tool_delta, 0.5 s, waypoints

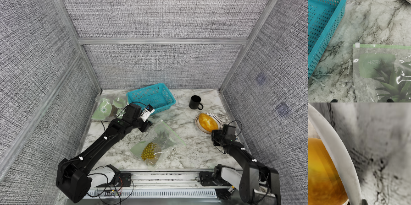R 408 843 391, -1 77 63, 0 63 -77, 7. L -38 680 403, 51 70 50, 69 1 -72, 49. Camera 887, 0 78 63, 100 0 0

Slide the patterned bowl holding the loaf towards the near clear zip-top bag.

R453543479496505506493 L548584556487495513499
